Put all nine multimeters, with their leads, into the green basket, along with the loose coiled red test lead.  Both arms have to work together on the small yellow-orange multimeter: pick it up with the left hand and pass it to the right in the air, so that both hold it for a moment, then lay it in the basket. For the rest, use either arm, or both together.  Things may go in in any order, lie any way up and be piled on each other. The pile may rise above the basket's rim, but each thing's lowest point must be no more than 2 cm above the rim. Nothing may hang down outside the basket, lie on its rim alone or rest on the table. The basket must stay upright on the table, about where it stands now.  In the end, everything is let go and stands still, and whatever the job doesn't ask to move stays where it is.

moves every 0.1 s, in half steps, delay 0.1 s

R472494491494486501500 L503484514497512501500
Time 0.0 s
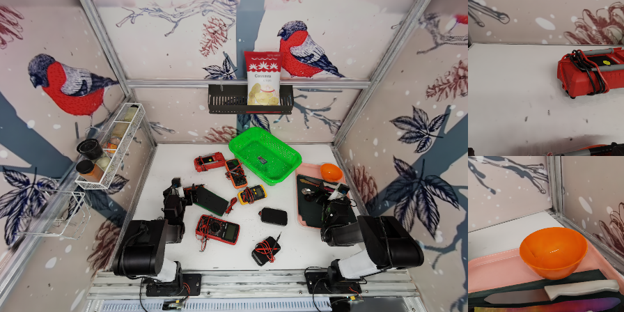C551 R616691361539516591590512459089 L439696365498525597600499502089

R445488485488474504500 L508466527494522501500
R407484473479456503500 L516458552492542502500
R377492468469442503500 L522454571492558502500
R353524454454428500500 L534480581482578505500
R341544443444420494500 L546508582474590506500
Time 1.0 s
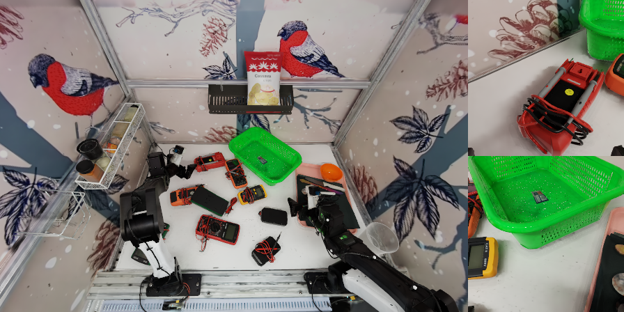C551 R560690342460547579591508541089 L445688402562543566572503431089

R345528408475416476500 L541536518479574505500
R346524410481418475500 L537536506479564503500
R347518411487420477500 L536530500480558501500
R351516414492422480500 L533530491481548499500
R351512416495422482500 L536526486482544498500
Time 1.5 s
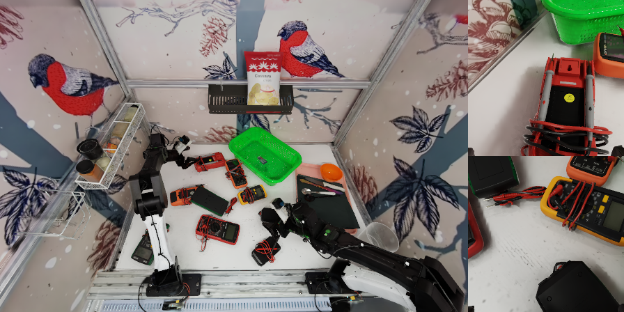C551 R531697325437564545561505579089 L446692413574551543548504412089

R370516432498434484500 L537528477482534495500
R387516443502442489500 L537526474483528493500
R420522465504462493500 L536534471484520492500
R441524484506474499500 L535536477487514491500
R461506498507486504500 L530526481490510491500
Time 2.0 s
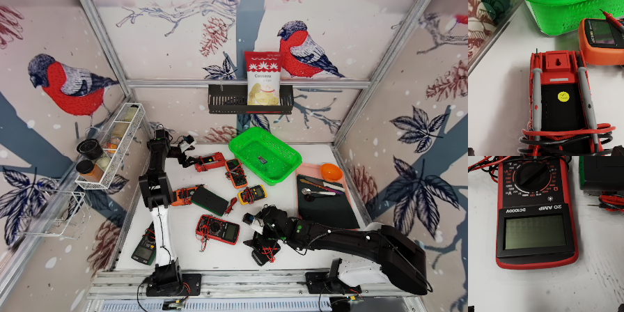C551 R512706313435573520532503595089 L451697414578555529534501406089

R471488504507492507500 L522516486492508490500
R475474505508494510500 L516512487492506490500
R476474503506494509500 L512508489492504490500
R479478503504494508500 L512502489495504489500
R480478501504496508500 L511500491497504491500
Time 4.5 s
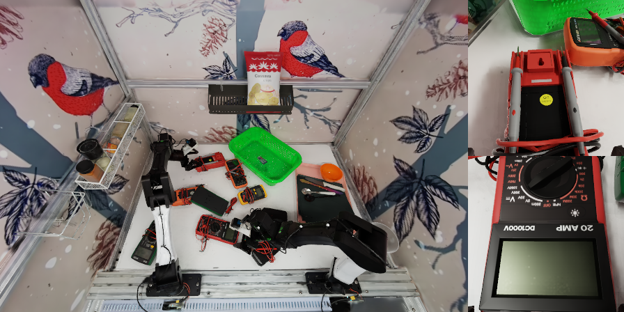C551 R501717316432571517526502596089 L454700412581552525532496405089

R470522509 L501496498
R478514507
R489506505 L499506497
L499510497
L499512497
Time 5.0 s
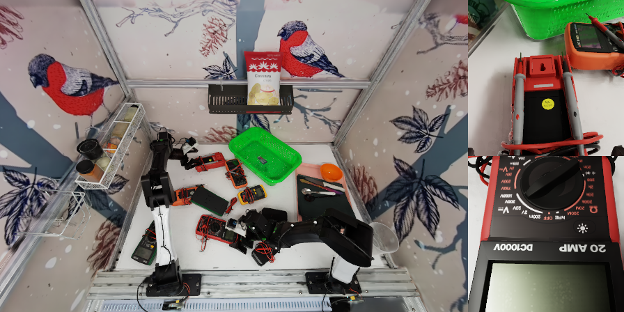C551 R498719316431571517526502597089 L454698412581552526532498405089

L499510497
L499512497
L498508499
R501504498 L498506499
R502504497 L500506500
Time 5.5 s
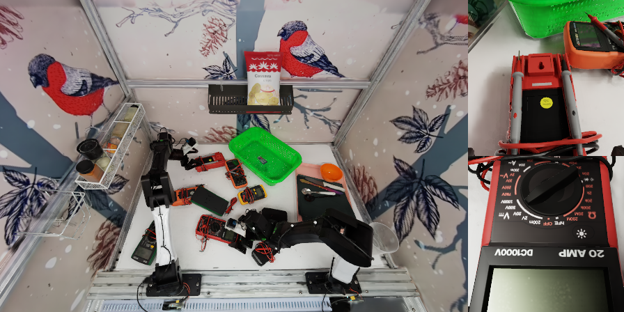C551 R497719317431570518526501596089 L454699412581552526532497405089

R504506498 L500504500
R504506498 L500504500
R504506498
R504506498
R504506498
R504504498
R504504498
R504504498498500499460
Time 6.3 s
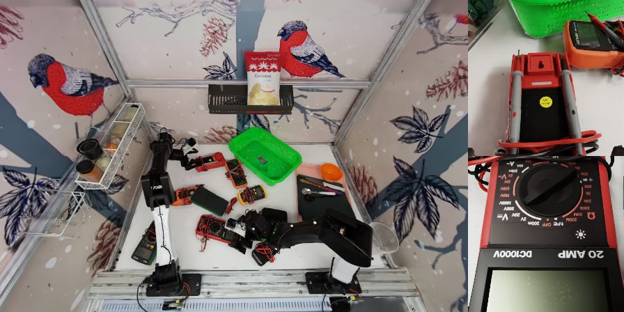C551 R497719317431570519527501596089 L454699412581552525532496405089

R504504498498500499460
R504504498498500499460
R503504499499502497460
R503504499499502497460
R503504499
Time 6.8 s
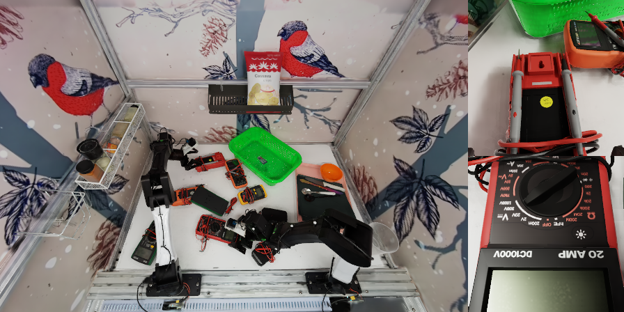C551 R497719317431570519527501596089 L454699412581552526532497405089

R504504498
R504504498
R504504498
R504482498
R504460498
R504432498
R500408500
R491414506
R482424509505498511490
R472432513508496517490
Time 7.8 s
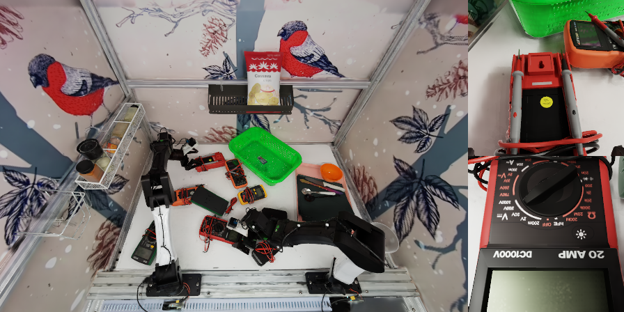C551 R502715315438577517529503596089 L454699412581552526532497405089

R468434515509496518490
R468434515510496521490
R468434515510496521490
R467438514510496521490
R467444514509496518490
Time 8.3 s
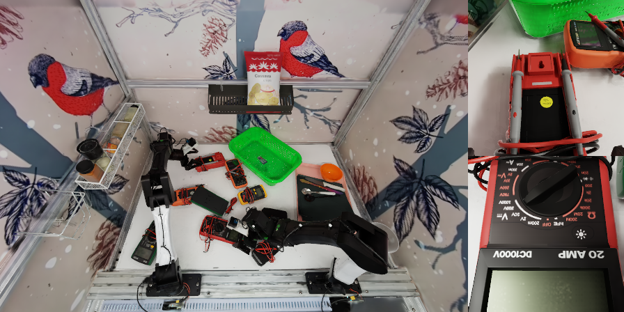C551 R501712315437576517529503596089 L454699412581552526532497405089

R477426516509498516490
R492414516505498511490
R509394518503498509490
R523384520503498507490
R545406540502502504490
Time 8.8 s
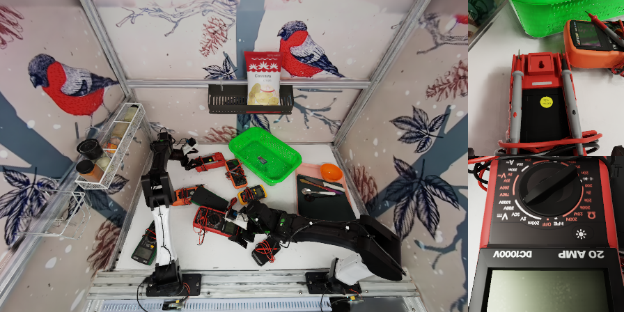C551 R498692319428567520528501596089 L454699412581552526532497405089

R559432552499504502490
R577462583495510497490
R585478606494516494490
R586486626496520492490
R582488635494522494490
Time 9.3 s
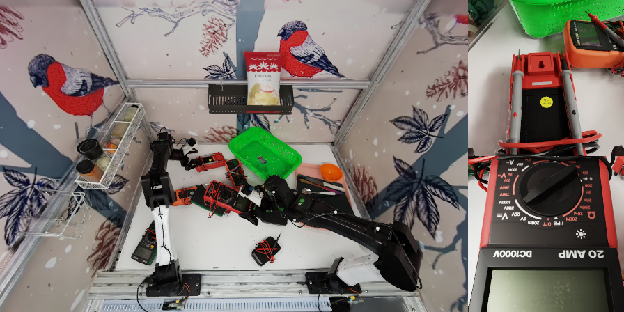C551 R513677339429564531540501592089 L454699412581552526532497405089

R576500641493522493490
R573516641490522491490
R575526640488524489490
R576528638487524491490
R575526640487524494490
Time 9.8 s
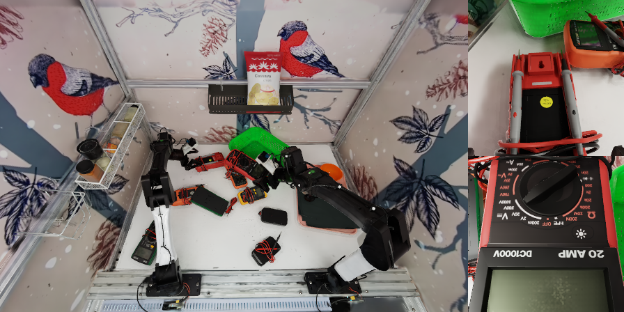C551 R531671375440565547561499579089 L454699412581552526532497405089

R576526645487526494490
R576528645487526494490
R576532645485528494490
R573542631485526494490
R569552619483526493490
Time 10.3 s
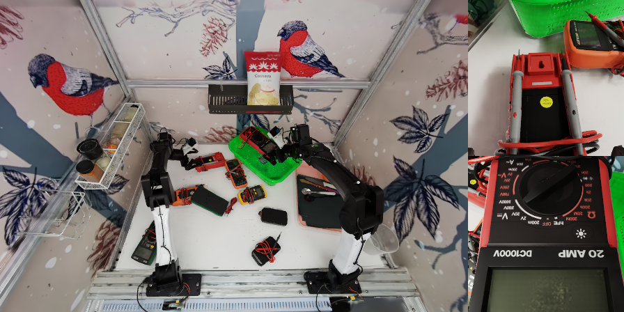C551 R545669405449565557574499568089 L454699412581552526532497405089

R557560587482522495490
R544564564482518495490
R526562530482512498490
R513554509485506497490
R504548501487504498490
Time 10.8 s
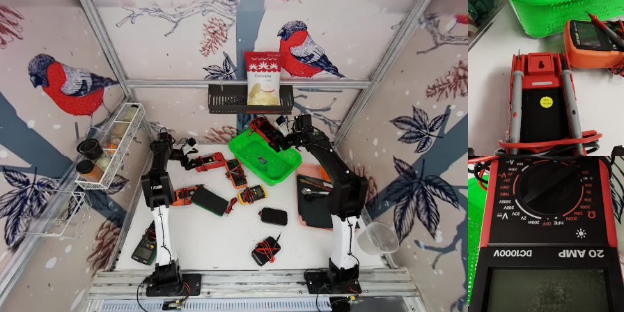C551 R553672418456568559580499560089 L454699412581552526532497405089

R503542502488504499490
R503542502488504499490
R505540503491504499490
R502538504491502499490
R501528503494502498490
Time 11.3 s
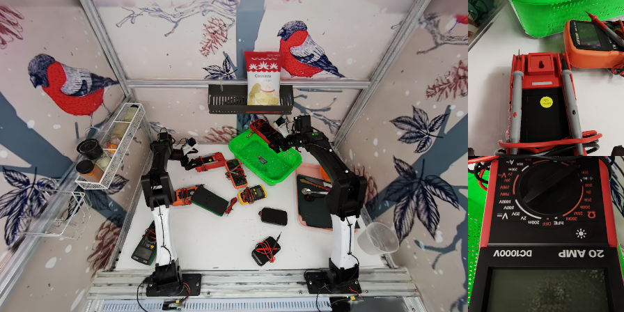C551 R554675417457569558581501559089 L454699412581552526532497405089

R502520501
R501506498
R501496498
R500496500
R500496500
R500496500
R498496499
R500496500
R500496500
R500496500
R500496500
R503528507 L517520504498494503500
R507560512 L536540507496490509500
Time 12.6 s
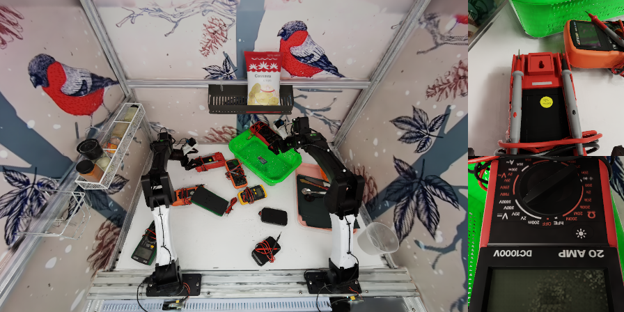C551 R554678418458571556581502559089 L454701412581552525532495406089

R508590517 L542544514499490509500
R508598524 L538518530512492511500
R504596537508500503490 L528504533514494507500
R497606544508498503490 L522504532514496505500
R490610539506498502490 L518506531512496503500
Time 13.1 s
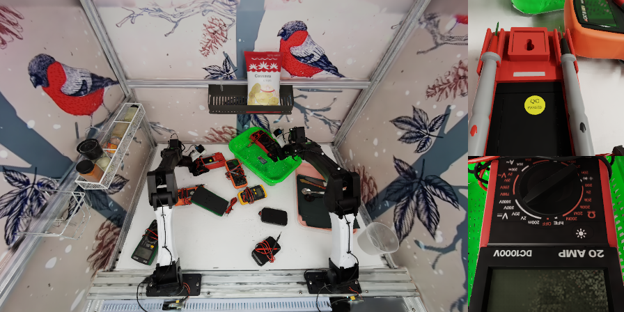C551 R555699420459572555582502558089 L462713412578557525536492407089

R486610532506496502490 L517512528511498502500
R487588523505496503490 L511512519506498502500
R489564519506498502490 L503512514
R490546518506498502490 L499514509
R490542515506498502490 L496514507
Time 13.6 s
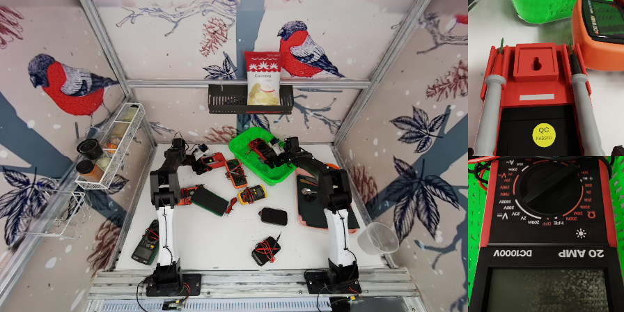C551 R555714423459572556582502558089 L465713414578556527536495407089

R492534512 L496514507
R496532507 L496514507
R496528502 L496514507
R497522501 L496514507
R497522501 L496512507
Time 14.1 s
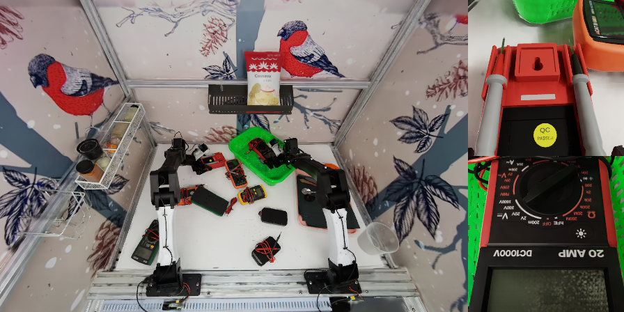C551 R554715424459571557582501558089 L465713414578556528536495407089

R497524501 L497512505
R497522498 L498512503
R497518498 L502510501
R498508496 L502508501
R498504496 L503508499
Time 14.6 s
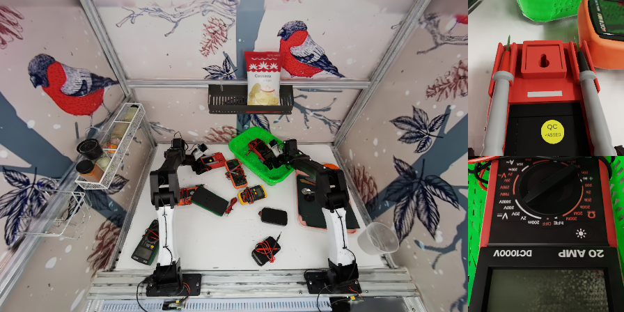C551 R554717425458571557582501558089 L464714415578556529537496407089

R498504496 L503508499
R498504496 L501508498
R499504497 L501508498
R498504496 L504508498
R499504497 L504508498
R499504497 L504508498
R499504497 L504506498
R499504497 L502506497
R499504497 L504506498
R499504497499498502514 L502506497500500500460
R499504497 L502506497500500500460
R499504497 L503506499502500501460
R499504497 L504506498499502502460
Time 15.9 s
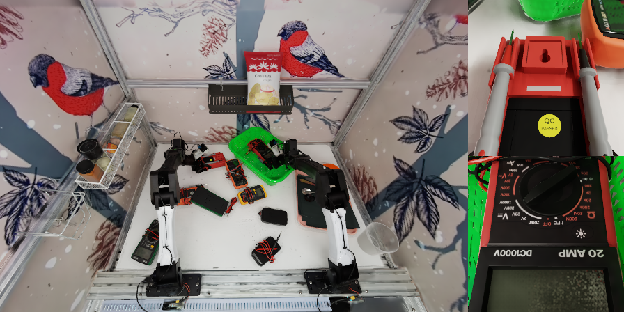C551 R554717425457570557581502558089 L464714415578556529537496407073

R502506497 L502506497499500502460
R502506497 L502506497
R502506497 L502504497
R502506497 L502506497
R511494483 L502506497
R519484472 L502506497
R526462462 L502484497
R526430457 L502462497
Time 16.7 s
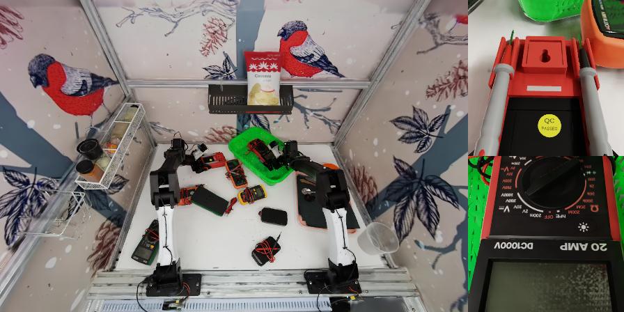C551 R554718422456569557580502560089 L464714415578556529537496407073

R525390452498498496500 L502434497
R524358446499492497500 L502408497
R514346418501476496500 L502410497
R506356391499460494500 L503416495503502495490
R500392350493444493500 L502422497507502493490
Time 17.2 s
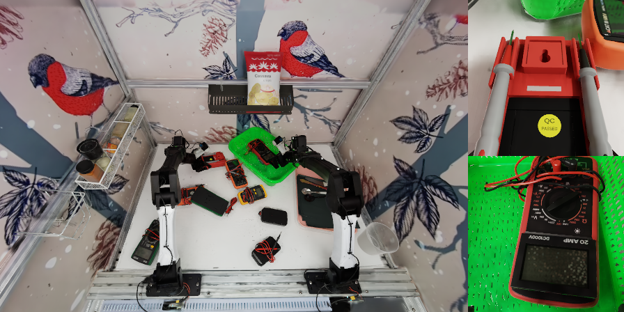C551 R556693410448567553571501570089 L464712415574561527538494408073

R493422321490430491500 L504422498509504490490
R490454297487422491500 L504422501509504490490
R487466286488416492500 L504422501509504490490
R485480280491414492500 L504426501511504491490
R484488277491412492500 L508434503511504491490
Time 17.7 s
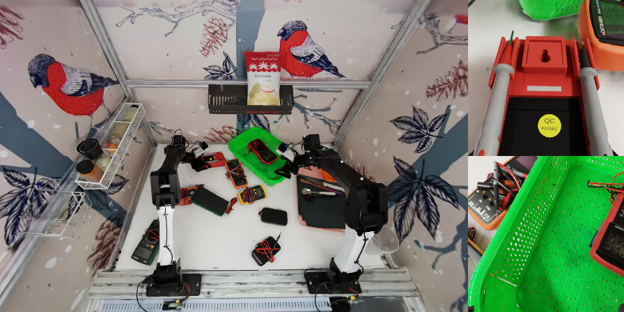C551 R553684377432570522531500595089 L464710414575561526538493408073

R484502277493414493500 L508412496511502491490
R484510277493414493500 L507384493511500491490
R479522274493414493500 L502338494511494491490
R480526276493416493500 L492308497512486489490
R484534281494420494500 L484306509511472488490
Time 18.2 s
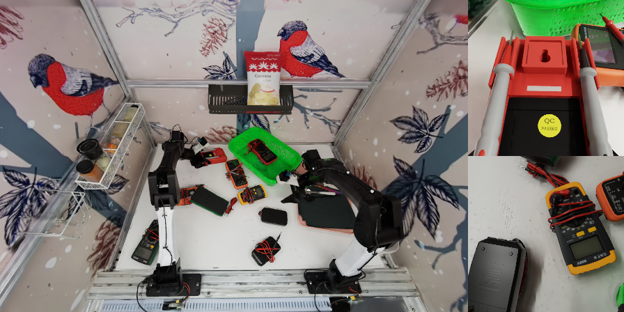C551 R548690340433573486480500598089 L464691414576558531540497408073

R488538289496422492500 L476324515507462486490
R491544313497432493500 L485364519503460488490
R493550336498442492500 L497398527502460489490
R497550382498460492500 L531428521502464494490
R498546424500476490500 L560446514502466497490
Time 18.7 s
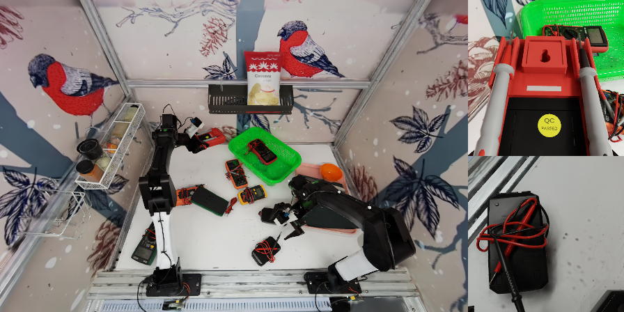C551 R543699309442572461445501584089 L463668414573552544555494417073

R503526463501488491500 L610456502504474501490
R509512480501496491500 L640450496511480502490
R516502484498498489500 L651452494515484503490
R518500481496498488500 L646456495518484502490
R520500477493498488500 L638466499518482502490
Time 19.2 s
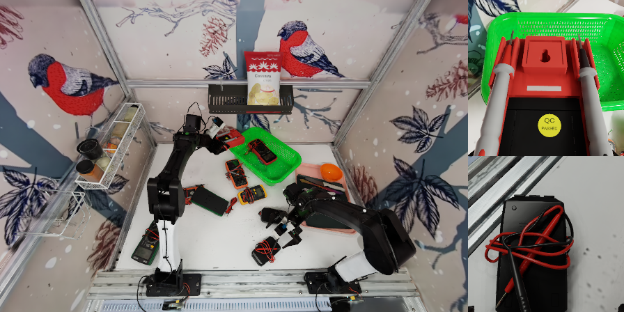C551 R541703307443573462441496581089 L495665405573555541555489417073

R520498477493498488500 L633474503518482502490
R518498476493500488500 L634478506518482502490
R516498477492500490500 L638478506519484501490
R511498481493500493500 L643484510520486499490
R508500488492500494500 L649488519519486496490
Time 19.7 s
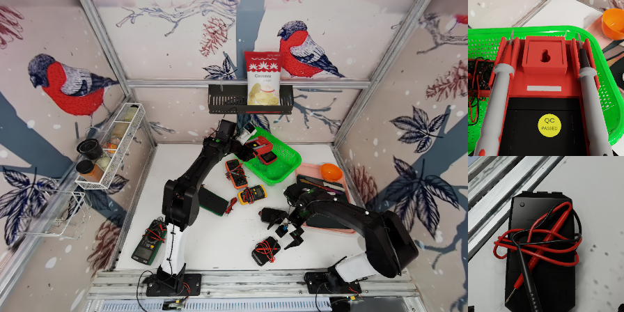C551 R543703305446575461440499580089 L526664394573557537551490415073

R504500493495502497500 L638504528518484498490
L624518531514480497490
L589522536514476497490
L562516540514474497490
L529504546514474497490
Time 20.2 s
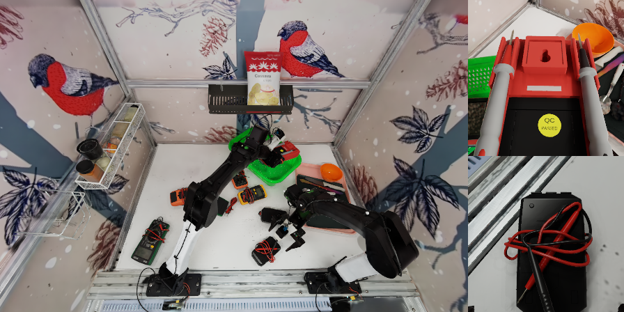C551 R544703304447575459441502581089 L553668388575557535548490413073

L509490554518476495490
L496486555518476495490
L495486554518478495490
L496486553516480494490
L497486551516480494490
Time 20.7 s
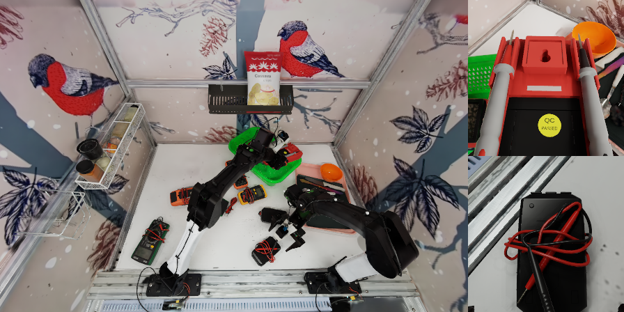C551 R544703304447575459441502581089 L554669389573557538551491415073

L499484548516482494490
L500484543516486494490
L501480534516490494490
L502476526513494495490
L504476515511498495490
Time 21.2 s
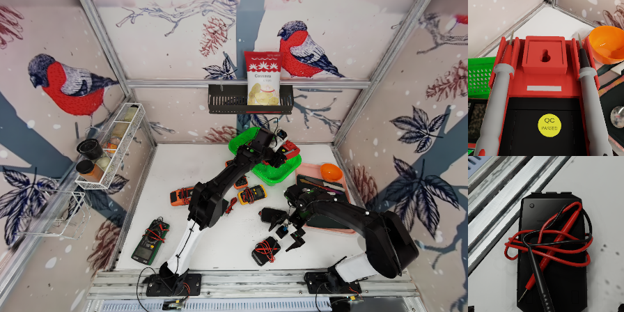C551 R544703304447575459441502581089 L553669394570555545557495418073

L506482506506500494490
L506492499
L502502497
L502506494
L500510493
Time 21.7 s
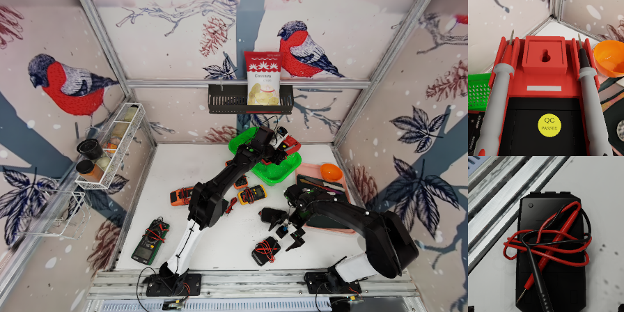C551 R544703304447575460441502581089 L554666396571551548558496418073

L500510493
L500510493
L500504493
L501498496
L501494496
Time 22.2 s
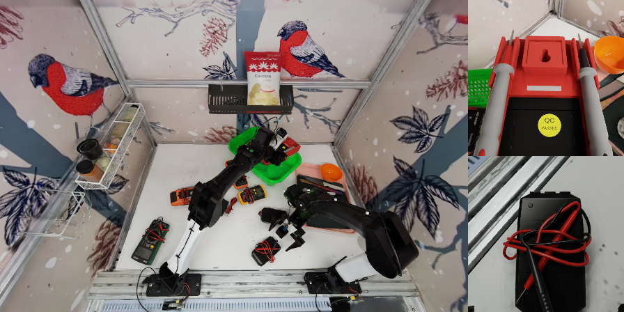C551 R544703304447575460441502581089 L554668396571552547558496418073

L501494496
R482518490499500502494 L504522505498502503490
R466538482499500502494 L507552512496500507490
R460550478 L510584521494500508490
R458550486 L511610529492500512490
R463548497 L514624533494500513490
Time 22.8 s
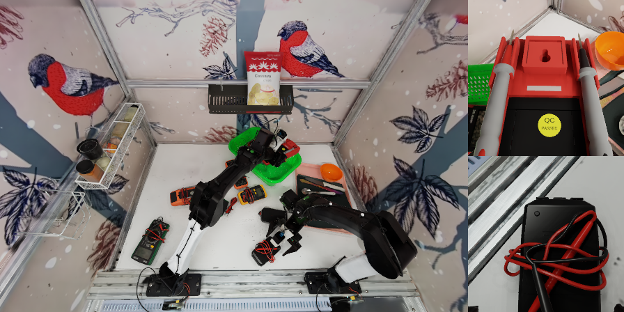C551 R540709299448575458440503580084 L555676397570555545557494418073

R465546498501506503500 L513620535494500513490
R466544496 L515606534498500511490
R467544495 L517590536502500508490
R474530499 L511578529503500507490
R481516504 L509576523504500508490
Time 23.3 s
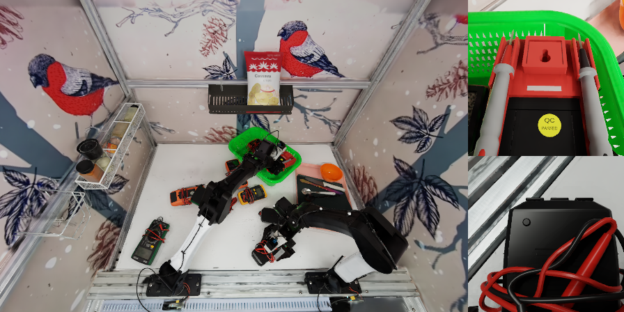C551 R536717297448575459441503581084 L558699401567562541557492419073

R486506507 L505566518504500508490
R489504505 L505554518506500506490
R493504500 L506542516507500504490
R494504498 L505536513508500503490
R496504499 L505526511506500502490
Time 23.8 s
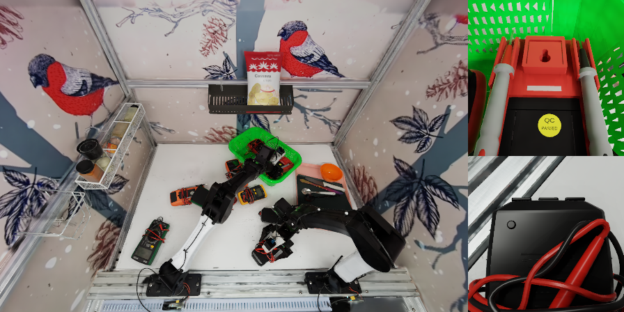C551 R534718298447575461442502581084 L558709402565564541558493419073

L503522509506500502490
L500526507
L497530505
L496530502501500506490
L496530502501500506490
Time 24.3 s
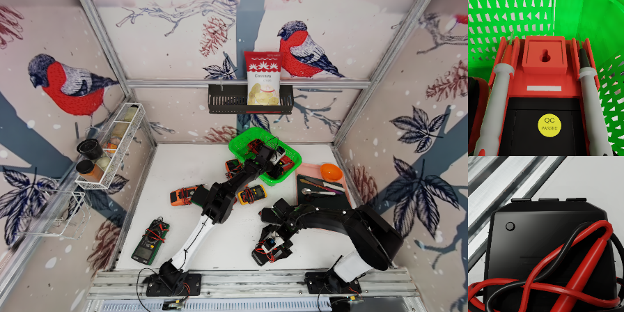C551 R534718298447574460442502581084 L559708403566562542558494419073

L497530501500500507490
L496526499498500506490
L496520499
L496506499
L497506498
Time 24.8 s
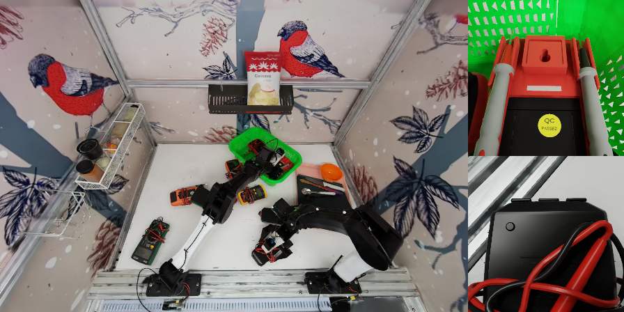C551 R534718298446574460442502581084 L559711404565563543558496418073

L497506498
L497506498
L497506498
L498506496
L498506496
L498504496
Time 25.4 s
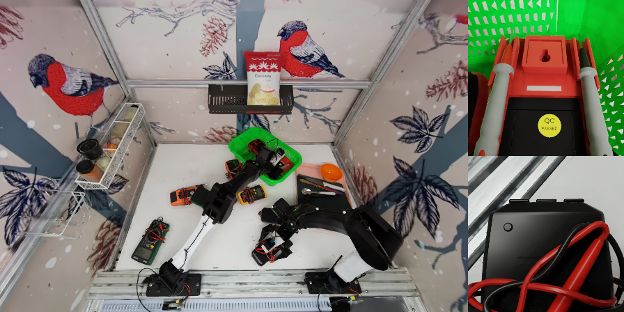C551 R534718298446574460442502581084 L559711404565563543558496418073

L498504496
L498504496
R501500498500498500460 L498506496499500502517
R501500498500498500460 L497504498499500502517
R501500498500500500460 L497506498499500502516
R501500498500500500460 L497506498
R501500498500500500460 L498506496
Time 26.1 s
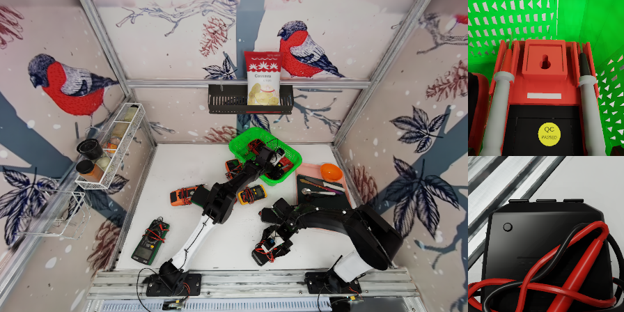C551 R534718298446574460442502581067 L559711404565563543558496418088

L498506496
L497506498
L497504498
L492486494
L488468489
R501478498 L483446486
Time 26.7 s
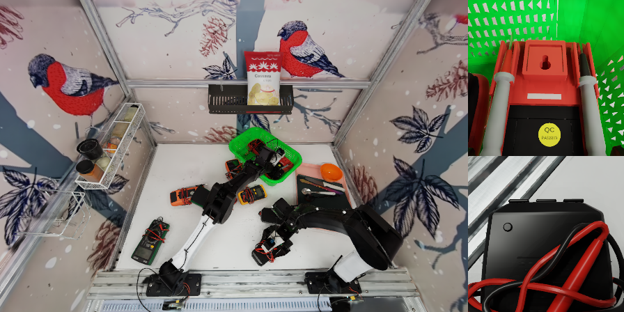C551 R534718298446574460442502581067 L559711403565563543558496418088

R501456498 L480422484
R500428500 L470394477500498500500
R498408503 L459374472
R499430502 L427376455499494502500
R504460493 L402386441497490505500
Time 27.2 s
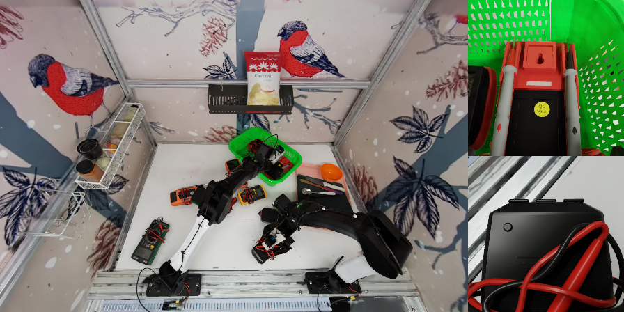C551 R533707299445574461442500581067 L551696396562566541559495419088

R507486490495500497490 L373416424493486510500
R504492493 L359436419494482513500
R501464513498504499490 L351456414491480513500
R498436528500508500490 L350468415492478512500
R496414567501520503490 L351476414491478513500
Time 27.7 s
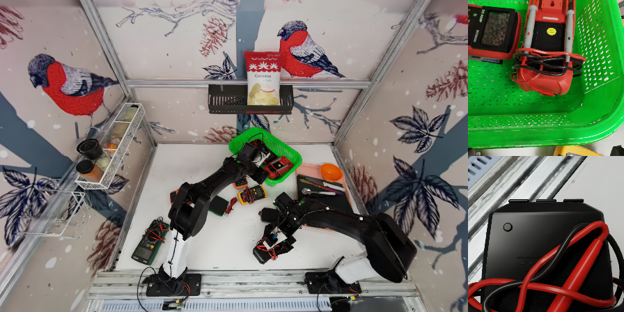C551 R533702300446574460442502582067 L522687377551575542567496426088

R497410594499530502490 L349484410489478512500
R501420626496542502490 L350486408488478514500
R501432645491548499490 L347494404485478514500
R500446657487554498490 L349500403483480515500
R497448665487558501490 L348506397483480515500
